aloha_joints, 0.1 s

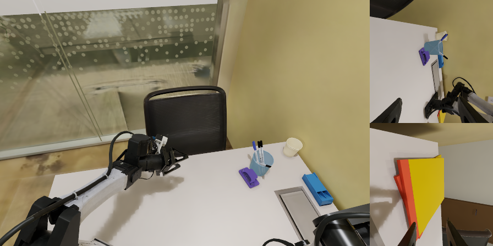R joints -81 76 25 -28 64 -6, -121 -518 79, -87 -23 -43, -45 0 89, 35. L joints -21 80 46 2 46 -55, 303 64 190, 30 -88 -37, -6 -40 91, 69. Camera -109 52 817, 70 -1 -71, -1 -100 0
[-0.364, 1.391, 0.798, 0.030, 0.805, -0.957, 0.75, -1.414, 1.319, 0.439, -0.486, 1.115, -0.113, 0.39]

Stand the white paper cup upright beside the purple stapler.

[-0.364, 1.391, 0.798, 0.030, 0.805, -0.957, 0.76, -1.366, 1.309, 0.446, -0.547, 1.112, -0.088, 0.39]
